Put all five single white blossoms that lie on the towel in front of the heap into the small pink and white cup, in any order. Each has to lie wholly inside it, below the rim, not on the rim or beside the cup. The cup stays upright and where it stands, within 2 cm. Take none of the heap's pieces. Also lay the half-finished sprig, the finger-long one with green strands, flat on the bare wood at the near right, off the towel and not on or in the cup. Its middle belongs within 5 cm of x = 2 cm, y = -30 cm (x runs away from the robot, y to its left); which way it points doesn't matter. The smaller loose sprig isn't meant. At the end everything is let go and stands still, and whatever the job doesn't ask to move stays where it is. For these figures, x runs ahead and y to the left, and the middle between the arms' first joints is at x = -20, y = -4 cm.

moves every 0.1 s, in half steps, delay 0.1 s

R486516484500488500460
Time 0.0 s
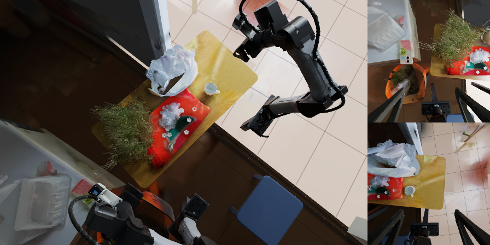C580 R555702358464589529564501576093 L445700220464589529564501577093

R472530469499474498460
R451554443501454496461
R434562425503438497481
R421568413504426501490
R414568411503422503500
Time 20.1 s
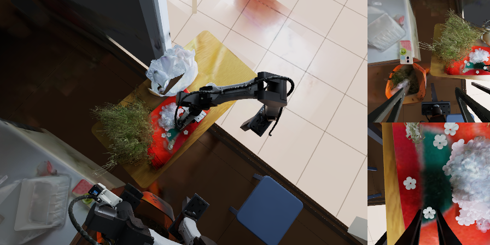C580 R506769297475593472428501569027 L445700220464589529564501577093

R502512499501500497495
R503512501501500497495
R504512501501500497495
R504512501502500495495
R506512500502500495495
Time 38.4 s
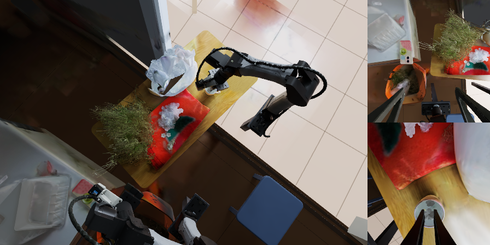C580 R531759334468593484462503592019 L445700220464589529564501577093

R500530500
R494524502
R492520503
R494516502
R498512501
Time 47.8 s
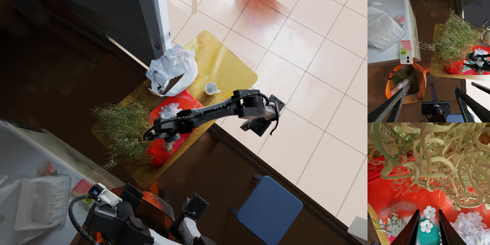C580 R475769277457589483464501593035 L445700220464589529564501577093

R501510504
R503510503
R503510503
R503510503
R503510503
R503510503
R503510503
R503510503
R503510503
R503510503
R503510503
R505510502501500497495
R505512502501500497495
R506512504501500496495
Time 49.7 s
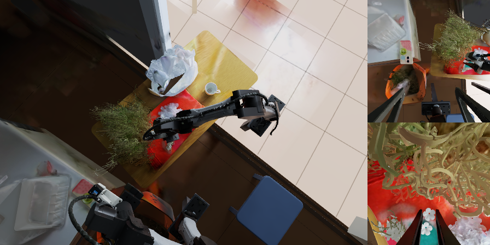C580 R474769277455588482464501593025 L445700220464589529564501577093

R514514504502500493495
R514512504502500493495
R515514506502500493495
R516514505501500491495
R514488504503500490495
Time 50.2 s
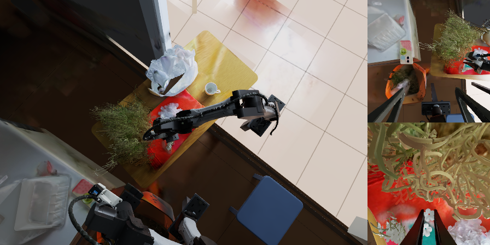C580 R473769277455587482464500593019 L445700220464589529564501577093

R514464504503500490495
R515420506502500489508
R517380507503500490500
R554370522502498493500
R594376540
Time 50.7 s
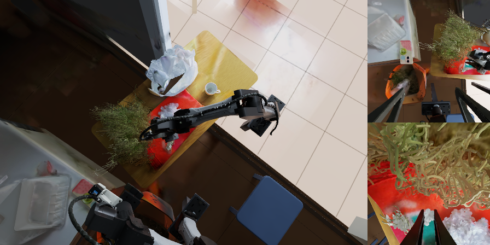C580 R474763278460590485465500594019 L445700220464589529564501577093

R634400568501496496500
R637410586
R622422602499494504500
R614436603498492505500
R609442600498488505500
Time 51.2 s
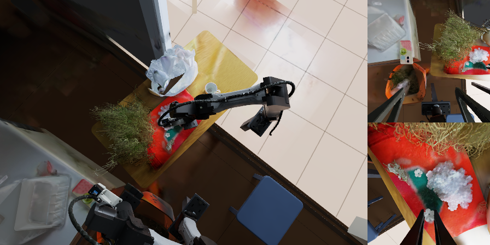C580 R498755294466593488468500595019 L445700220464589529564501577093

R610444598496486506500
R611444595496484508500
R611446595496484508500
R609454589498482505500
R605462582498480505500
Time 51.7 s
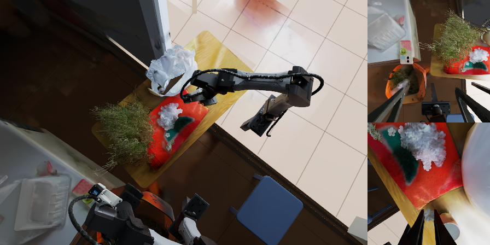C580 R519751319468594489470501595019 L445700220464589529564501577093

R582482561498478505500
R559498543496478506500
R528504520496480508500
R506506506495482510500
R493506498496486512500
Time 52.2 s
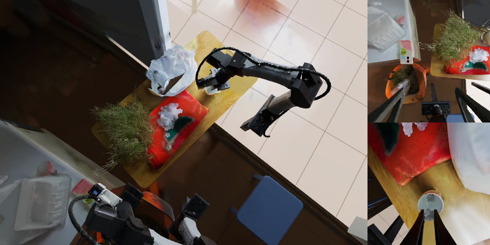C580 R533755334471595488467502594019 L445700220464589529564501577093

R488502496496490512500
R485492494498492513500
R484486495498494513500
R487480494498494513500
R491476493498494511500
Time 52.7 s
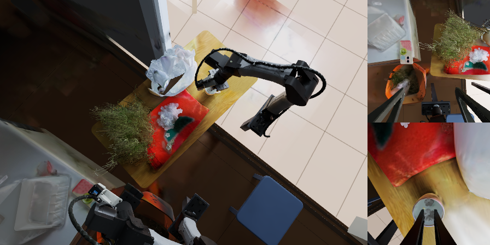C580 R532760335471595487464502593019 L445700220464589529564501577093

R495474491495494510500
R496474489495496510500
R496474489495496510500
R496472489495496510500
R496472489495496510500
R496472489495496510500
R496472489497496510500
R496472489497496510500
R497472491497496510500
R499472490497496510500
R499472490497496510500
R499488490497496510500
R497504491497496510500
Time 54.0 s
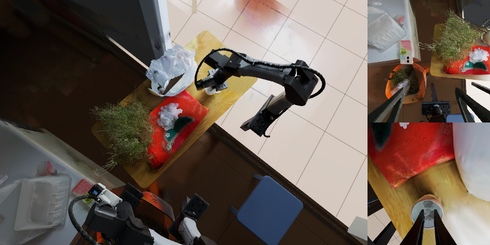C580 R531760335470595487463501593019 L445700220464589529564501577093

R497508491497496510500
R493506492497496510500
R490494495498496511500
R492490494497496510500
R496486493496496508500
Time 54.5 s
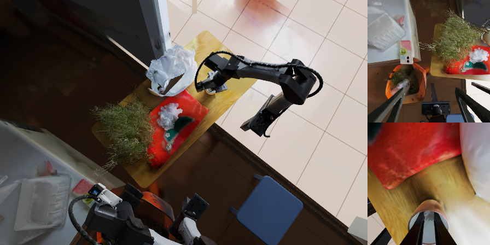C580 R531765335470594487463501593019 L445700220464589529564501577093

R499486492496496508500
R499486492496496508500
R497486491496496508500
R499486492496496508500
R499486492496496508500
R499486492496496508500
R499486492498496507500
R499486492498496505500
R499486492498496505500
R499486492498496505500
R500486494498496507500
R500486494498498505500
R500484494498498505514
R500482494498496505506
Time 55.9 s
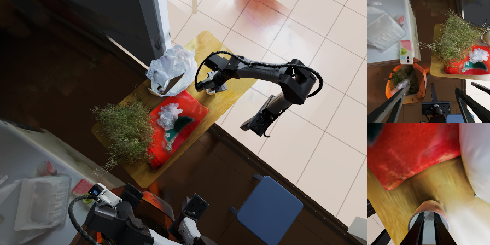C580 R531765335469594487463501593020 L445700220464589529564501577093

R500482494498496505505
R499486496498498505500
R497468497498494505500
R495450498498490505500
R485420488498482505500
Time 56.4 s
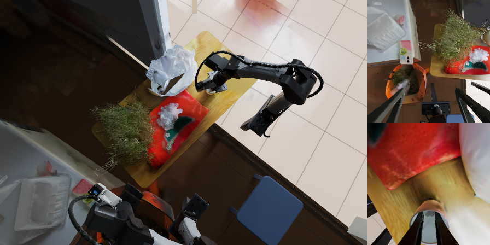C580 R531765334469594486462502593024 L445700220464589529564501577093

R478392480498476507500
R456396441498470507500
R445414401496464506500
R439446367494460502500
R440464364493466498500
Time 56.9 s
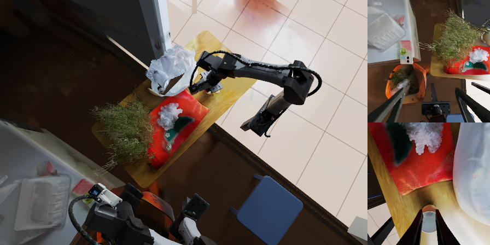C580 R521753327469594483447498585025 L445700220464589529564501577093

R436468370494470500500
R430466376495474504500
R427462379496474506500
R427460379496474506500
R425460380498472505500
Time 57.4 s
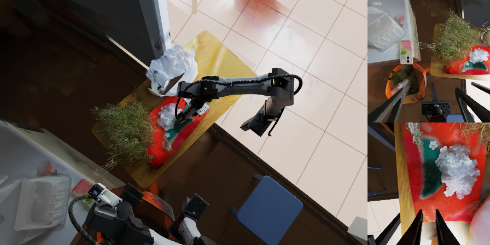C580 R507754300478594474428502569025 L445700220464589529564501577093

R429460379498472505500
R436466387497474503500
R446470398496476501500
R461482423496482501500
R474490443496488499500
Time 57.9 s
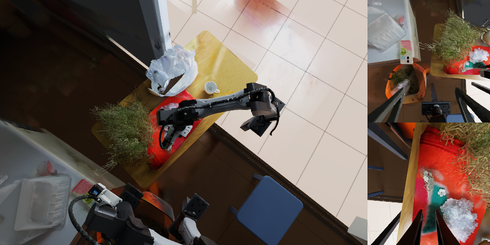C580 R490755276482594470416501554025 L445700220464589529564501577093

R488494466496494499500
R490492478
R492486484495498504500
R491480486496500508500
R492476488494498508500
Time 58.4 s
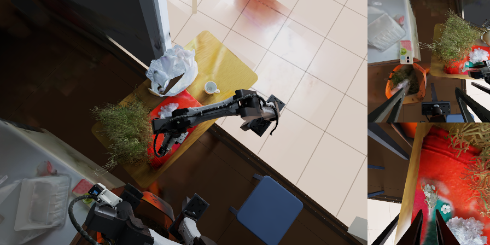C580 R487762271486594470414503551025 L445700220464589529564501577093

R494476489496498506500
R499476492495498504500
R502476493
R502472493495498504500
R504470492495498504500
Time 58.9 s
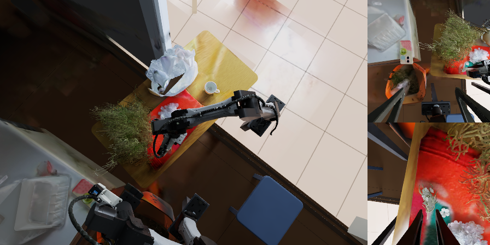C580 R486763270484594470414502551025 L445700220464589529564501577093

R504470492
R504470492
R504468492
R504468492
R504468492
R504468492
R504468492
R504468492
R504468492
R501486489495498504524
R497504486495498504524
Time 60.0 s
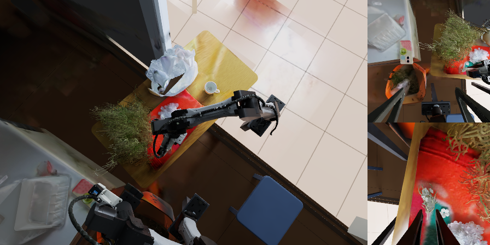C580 R486763270484594470414502551031 L445700220464589529564501577093

R494518483497498503513
R492526484
R490526484
R494522489
R496510493
